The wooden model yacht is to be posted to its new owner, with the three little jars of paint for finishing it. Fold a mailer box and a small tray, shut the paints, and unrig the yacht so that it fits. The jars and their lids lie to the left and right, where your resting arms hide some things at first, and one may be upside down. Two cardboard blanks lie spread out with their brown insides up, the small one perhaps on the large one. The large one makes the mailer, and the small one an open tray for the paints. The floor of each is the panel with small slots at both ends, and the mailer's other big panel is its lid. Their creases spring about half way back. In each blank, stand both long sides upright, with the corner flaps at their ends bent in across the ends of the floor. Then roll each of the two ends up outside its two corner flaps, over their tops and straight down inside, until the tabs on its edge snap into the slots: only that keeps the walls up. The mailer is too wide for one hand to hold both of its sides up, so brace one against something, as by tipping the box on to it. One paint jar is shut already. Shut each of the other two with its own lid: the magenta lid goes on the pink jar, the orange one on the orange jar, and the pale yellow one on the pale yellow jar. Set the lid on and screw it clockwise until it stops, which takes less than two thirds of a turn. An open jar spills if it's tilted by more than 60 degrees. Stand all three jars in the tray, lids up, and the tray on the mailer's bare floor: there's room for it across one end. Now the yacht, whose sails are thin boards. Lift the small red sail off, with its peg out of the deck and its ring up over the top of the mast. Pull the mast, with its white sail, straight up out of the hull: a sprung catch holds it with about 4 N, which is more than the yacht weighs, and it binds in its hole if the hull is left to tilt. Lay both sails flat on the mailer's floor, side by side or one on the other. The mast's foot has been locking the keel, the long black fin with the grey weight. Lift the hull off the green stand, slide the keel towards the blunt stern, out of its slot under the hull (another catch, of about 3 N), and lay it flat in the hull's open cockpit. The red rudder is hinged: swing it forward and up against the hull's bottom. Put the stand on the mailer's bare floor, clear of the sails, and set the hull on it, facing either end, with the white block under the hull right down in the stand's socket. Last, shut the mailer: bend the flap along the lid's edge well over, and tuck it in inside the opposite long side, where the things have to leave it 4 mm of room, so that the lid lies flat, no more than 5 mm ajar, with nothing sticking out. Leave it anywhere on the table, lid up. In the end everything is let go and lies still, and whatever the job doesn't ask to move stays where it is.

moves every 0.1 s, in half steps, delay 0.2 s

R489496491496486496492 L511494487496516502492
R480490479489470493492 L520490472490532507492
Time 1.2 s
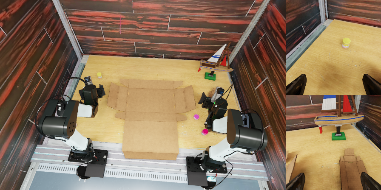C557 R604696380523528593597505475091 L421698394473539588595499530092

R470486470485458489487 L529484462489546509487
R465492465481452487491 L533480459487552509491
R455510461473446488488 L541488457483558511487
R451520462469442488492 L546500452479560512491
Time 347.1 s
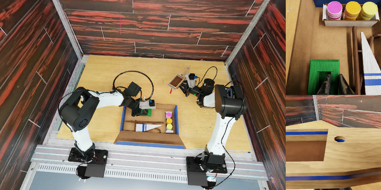C557 R557699405424516563564501577020 L507711356562579497495500400014

L491544483495502508490
L491540483493502509490
L489538483493502509490
L489538483493502509514
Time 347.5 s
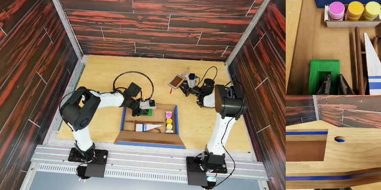C557 R557699405424516563564501577020 L508712357563578499495502400014

L489536483495502508513
L491532483495500508511
L491524485494500506500
L491516491496500506500
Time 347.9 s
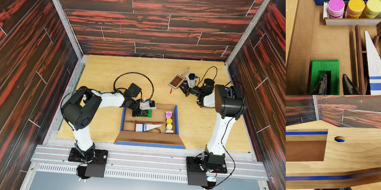C557 R557699405424516563564501577020 L508714356562578497495501400026

L492512497
L492510497
L494506496
L496502496
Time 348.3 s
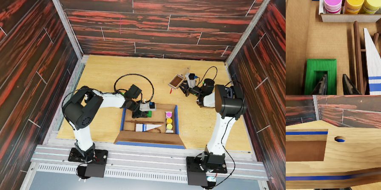C557 R557699405424516563564501577020 L507716355561579496495499400026

L496502496
L498488496
L498476496
L500464498
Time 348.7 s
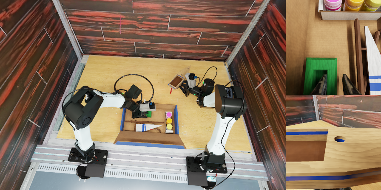C557 R557699405424516563564501577020 L507717355560580496495499400026

L502450502
L505418508506498494500
L503394514507496491500
L503378516507496491500
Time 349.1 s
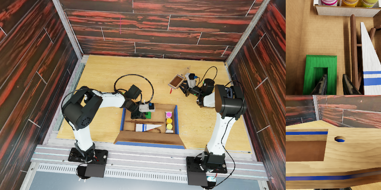C557 R557699405424516563564501577020 L505716353557582493495495400026

L490380523505484490505
L476388526503474488505
L466408525501468490500
R474486498510496493490 L466408531501464488505
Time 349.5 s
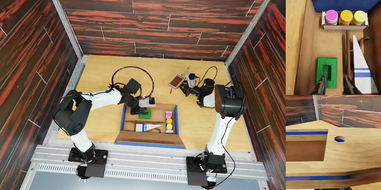C557 R557699405424516563564501577020 L505701354560580497497499400029

R448470496517492487490 L470410530501462488505
R434460497523490482490 L472410532501462486500
R419452496526488478490 L473404536503460486506
R422456498526490474490 L471398540505458484505
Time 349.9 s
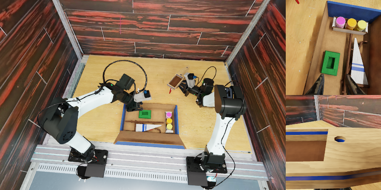C557 R554697405423516561562497579020 L499691356562578506513497401034

R432464501524494474490 L473398538505458484500
R432462505526494474490 L471396538507458483505
R430462505526494474490 L471394538507458483505
R434464505526496474490 L469398539507458485500
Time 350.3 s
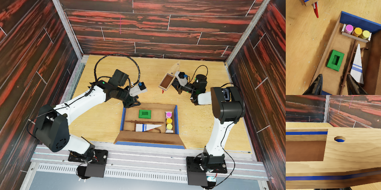C557 R541689403419516557553479582020 L495680360563575517531496405040

R430462503526496474490 L467396539507458485505
R430460503526494474490 L465396537505456484505
R432460505526494474490 L465400535507458483500
R432458505526494474490 L462396533507458483506
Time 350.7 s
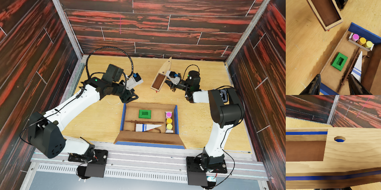C557 R529683402418517554545463581020 L491670364562573529548494412046

R430458503526494474490 L462394533507456485505
R432460501526496474490 L462396533507458485500
R430458501526494474490 L460394531509458485505
R430458499528494472490 L456396531509456483505
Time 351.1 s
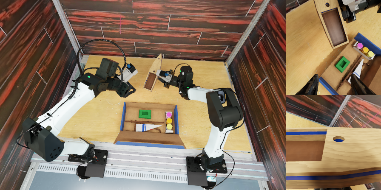C557 R517676402416520551535447577020 L487659367559570540563492423052

R434458503526494474490 L458398529509458485500
R432458501526494474490 L456394529509456483505
R430458499526494474490 L454392528509454483505
R432462499526494474490 L456400527507456485500
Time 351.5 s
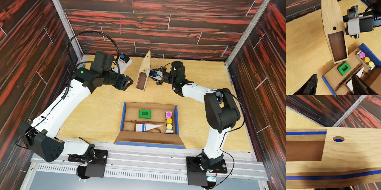C557 R505670402415522549523433571020 L482648371554567551575489435057

R428466500526494472490 L454406530507456485506
R428474502524494470490 L454412532505456486505
R430486505522494470490 L454418530503456488500
R454512508510498477490 L473448538503466490500
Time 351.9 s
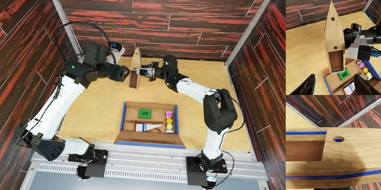C557 R494659400415523547512421560020 L478635374547563561585485450064

R479538510501502482490 L489482545505478492500
R495548510495504486490 L502508548504486496500
R497542512495504490490 L508510550508490495500
R495532510496504494490 L510498549512492493500
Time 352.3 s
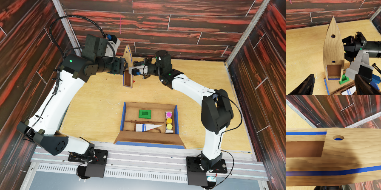C557 R486654399415525546503415553020 L475631378540564566591482461065

R495528510496504494490 L505482538513492493500
R495522510496504496490 L505474536515494493500
R497512508 L505474534515494493500
R498496504 L505476534515494493500
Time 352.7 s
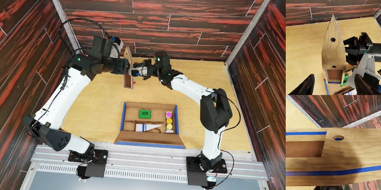C557 R487658400417529547501416554020 L477636382539566564591482463065

R498488500 L505480534513494493500
R498488498 L504482532513494493500
R498492498 L504482532513494493500
R498492498 L504482530513494493500
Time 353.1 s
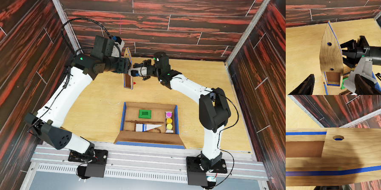C557 R487660401418531548501416555020 L478637385539565565591482463065

R498492498 L502476526513494493500
R498494498 L500474522513496493500
R498494498 L500472520513496493500
R498494498 L499472518512496495500
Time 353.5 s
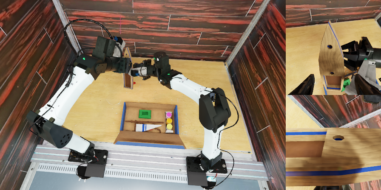C557 R487659401417530548501416555020 L479639386539565566591482464065

R498494498 L497472518512496495500
R498496498 L497470516512496495500
R500496498 L497470514512496495500
R500496498 L497474512510496495500
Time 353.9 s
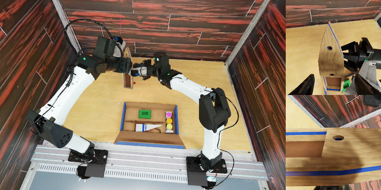C557 R487659401417530548501416555020 L479639387539564566591482464065

R500496498 L497478508508496495500
R500496498 L496482504506498498500
L498488500
L498492498
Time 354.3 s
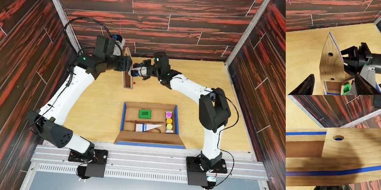C557 R487659401417530548501416555020 L479637389539561569592482464065

L498496496
L500496496
L500496496
L500496496
L500498496
hold
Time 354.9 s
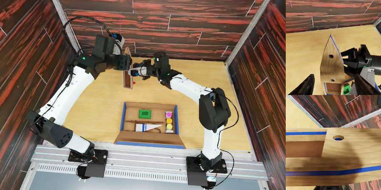C557 R486659401417530548501416555020 L479635389539560570592482464065

hold
hold
hold
hold
hold
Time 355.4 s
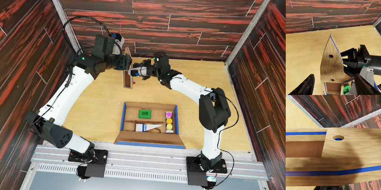C557 R486659401417530548501416555020 L479635389539560570592482464065

L503514514500504494500
L506522526499508490500
L509530535501510486500
L514530529499510490500
L517526519500510494500
L517518513500510496500
L517528517498508498500
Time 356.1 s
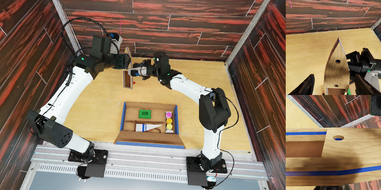C557 R486659401417530548501416555020 L478636392543557570590477463065

L518536521496506500500
L520542525494504502500
L518542523494504502500
L518540521494504502500
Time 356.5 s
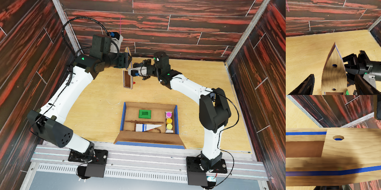C557 R487659401417530548501416555020 L479635394545555571589476461065

L515536519
L518536521
L520538523
L517538519
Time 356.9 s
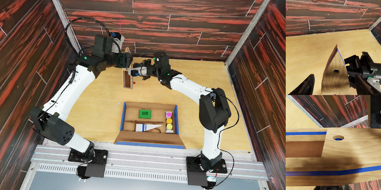C557 R487659401417530548501416555020 L480637395545555570589476462065

L515534515
L511528511
L511528509
L509528509
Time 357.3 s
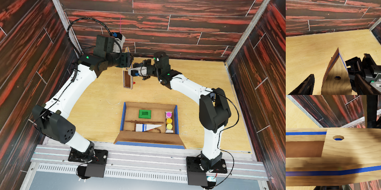C557 R486659401417530548501416555020 L481638397545555570589476462065

L509530509496504502463
L509528507496502502463
L506522504496502502480
R500496502 L502518504496500502483
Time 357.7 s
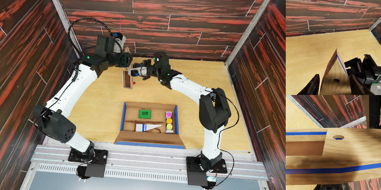C557 R487659401417530548501416555020 L482639398546555570589476461047

R498494502 L502516504498500502483
R498492500 L502514502498500502483
R496490500 L500512500
R494488498504496504490 L498510500
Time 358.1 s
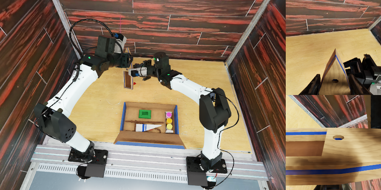C557 R487660401418531548501417556020 L482640398546555569588475460046

R494488498504496504490 L498510500
R494488498504496504490 L498510500
R494488498504496504490 L498508500
R494488498 L498508498
R494488498 L498508498
R494488498 L498508498
R494498498502496502490 L498502500500500500490
R496508496500496500490 L498494500
R496516496498498498490 L498486502504500498490
R496526494494498496490 L498478502506500498490
R498532494494498494490 L498472502508500497490
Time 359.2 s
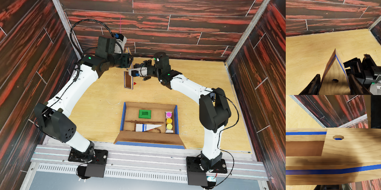C557 R487661401418531548501417556019 L482641398546555569588476460046

R498538494491498493490 L498468504510500495490
R498542494489498493490 L498464504512500495490
R497548492489498491490 L500460504512500495490
R497554492487498491490 L500454504513500493490
R499560492485498489490 L498450506515498493490
R499560492485498489490 L500450506515498493490
R499560492485498489490 L500450506515500493490
R499560492485498489490 L500450506515500493490
R499560492485498489490 L500450506515500493490
R499560492485498489490 L500450506515500493490
R501560492485498489490 L500450506515500493490
R501560492485500489490 L500450506515500491490
R501558490485500487490 L502450504513500491490
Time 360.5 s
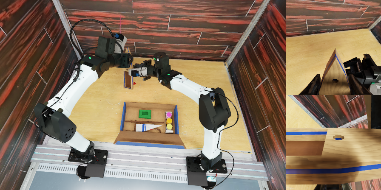C557 R487661402418531548501417555020 L482641398546555569589476460046

R503558492485500487490 L504452504513500491490
R503556492485500487490 L504452504513500491490
R503556492485500489490 L502452504513500491490
R503554492485500489490 L502454504513500493490
R503554492487500489490 L504454504513500493490
R505550492487500489490 L504454504513500493490
R506550494487502489490 L504456504513500491490
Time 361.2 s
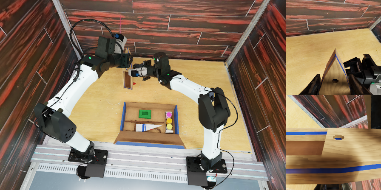C557 R487661402417530547501417556020 L482641398546556570589477460046

R505552492487502487490 L504458504513500491490
R505554492487502487490 L504460504511500491490
R505554492487502487490 L504462504511500491490
R507556491485502487490 L504462504512500493490
R507558489485500485490 L506468504512502493490
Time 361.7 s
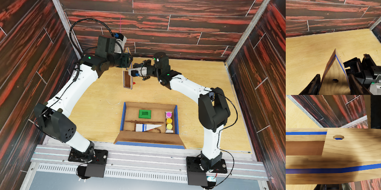C557 R486660402417529547502416555020 L482640398545555570589477460046

R507560489485500485490 L506468504510502493490
R507564487483500485490 L504470504510500493490
R507566485483500485490 L504472504510500493490
R507572483483500485490 L504474506510500493490
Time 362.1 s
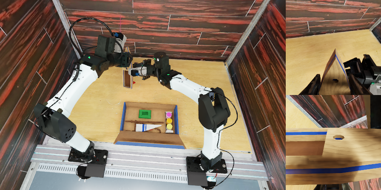C557 R486659402417528548502416554020 L482639399545555571589478460046

R509574481483500485490 L500476506510500493490
R509576481483500485490 L503476508510500493490
R508578479481500483490 L503476508510500495490
R508580477481502483490 L503476508510498495490
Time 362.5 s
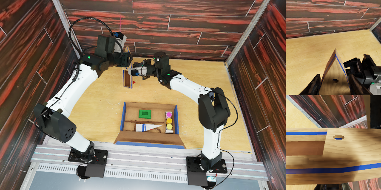C557 R486659402417527548503416553020 L482639399545555571589478460046

R508582475481502483490 L501476508510498495490
R510582477481500483490 L501476508510498493490
R508578479481500481490 L501472510512498493490
R511576481483500481490 L501470512512498493490
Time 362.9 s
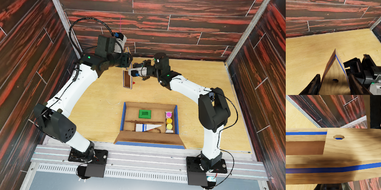C557 R486660401416527548504416554019 L482640398545556570589478460046

R511576481483500481490 L501472512512498493490
R511576481483500481490 L501472512512498493490
R511576481483500481490 L501472512512498493490
R511578481483500481490 L503472512512498493490
R511578483483500481490 L503472514512498493490
R511580483481500481490 L503474514512498493490
R511580483481502481490 L503474514512498493490
R511582481481500481490 L503474516513498493490
R510584479480500479490 L501472518514498495490
R510586477478500480490 L501472518516498495490
R510588475478500480490 L502470520516496495490
R510592473476498480490 L500470522516496495490
R510594473476498478490 L500470524518496497490
R508596471474498478490 L498468526518496497490
R508598469474498478490 L498466528520494496490
R508598469474498478490 L498466528520494496490
